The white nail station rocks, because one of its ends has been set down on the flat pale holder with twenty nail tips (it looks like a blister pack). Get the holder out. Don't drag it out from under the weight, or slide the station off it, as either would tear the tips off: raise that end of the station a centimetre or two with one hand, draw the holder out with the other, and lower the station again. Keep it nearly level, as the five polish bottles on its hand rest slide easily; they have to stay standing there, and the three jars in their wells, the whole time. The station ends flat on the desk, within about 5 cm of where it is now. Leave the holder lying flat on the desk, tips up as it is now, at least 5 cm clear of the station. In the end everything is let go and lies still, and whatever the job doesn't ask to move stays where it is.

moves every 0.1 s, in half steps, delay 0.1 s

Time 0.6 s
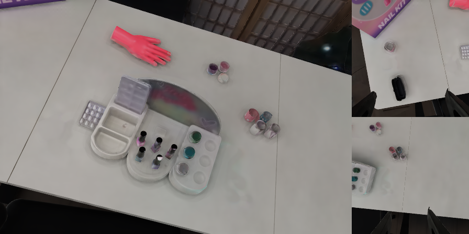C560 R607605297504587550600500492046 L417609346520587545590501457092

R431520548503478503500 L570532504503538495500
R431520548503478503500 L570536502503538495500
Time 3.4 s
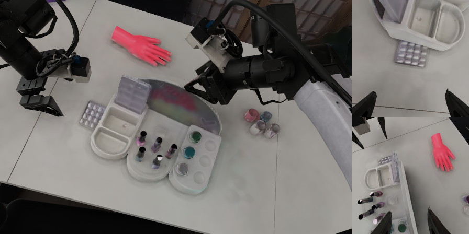C560 R535629342445577534555502584046 L471661342553584490488496401092

R460496506508476506500 L540496502507524488500
R464500505506478505500 L538496501505522488500
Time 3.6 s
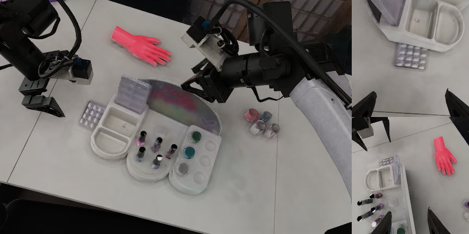C560 R533629343443576532551501586046 L472662342553584488483496401092

R466500504504480505500 L539492503505520488500
R471498502504484505500 L532488503505516488500
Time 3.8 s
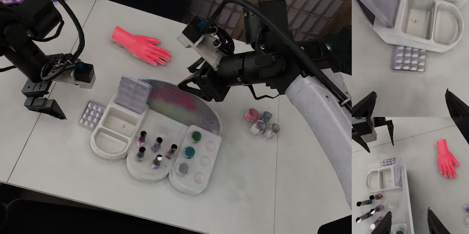C560 R531630343442576530548501588046 L473663341553584486479497402092

R471496501504486505500 L532488501505514488500
R471496501504484505500 L532490501503514489500
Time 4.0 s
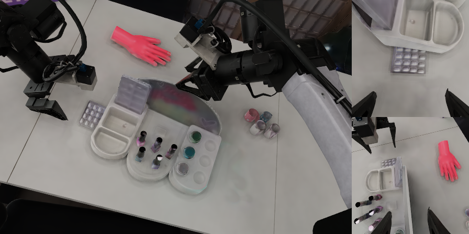C560 R530631344441575529546501589046 L474664341553584485477497403092

R469498501504484505500 L532494501503516489500
R473500500504486505500 L530490503503514489500
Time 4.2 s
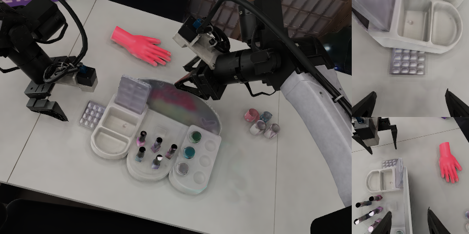C560 R529631344440575528544501590046 L474665341553583484475497403092

R477498499504490505500 L526486504503510489500
R480494498504492505500 L526480504503508489500
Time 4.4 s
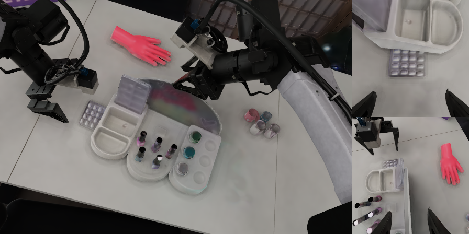C560 R529631344440575528542501591046 L475666341553583483473497404092

R482494497504492505500 L525480505503506491500
R483494499503492503500 L525480505503506491500
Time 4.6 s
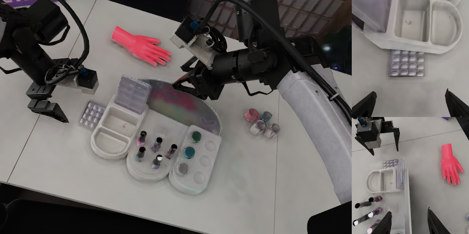C560 R528631344440575527542501591046 L475666341553583483472497404092

R483494499503492503500 L525480505503506491500
R485494500503494503500 L518484505501506491500
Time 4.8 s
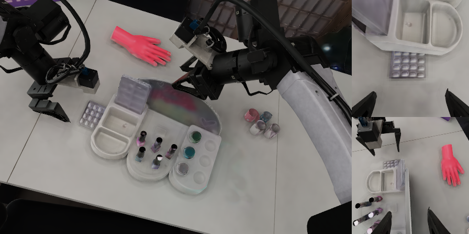C560 R528631344439575527541500591046 L476665341554583483471499404092

R489496499 L511492501501504496500
R496498501 L504498499
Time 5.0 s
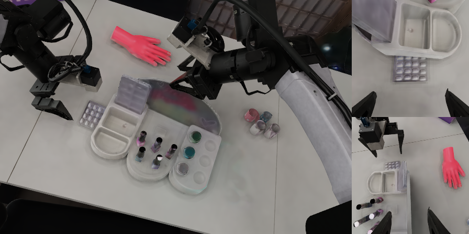C560 R527631344438574526539500592046 L478664342555581483470500405092

hold
hold
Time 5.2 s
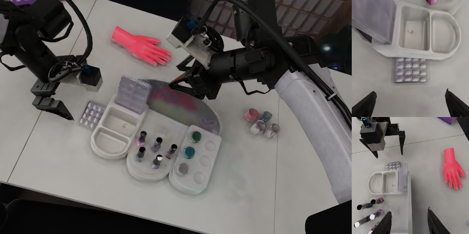C560 R526631344438574526539500592046 L478663341556581482469500405092

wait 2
R494510502 L510512497
R489520504 L521524494
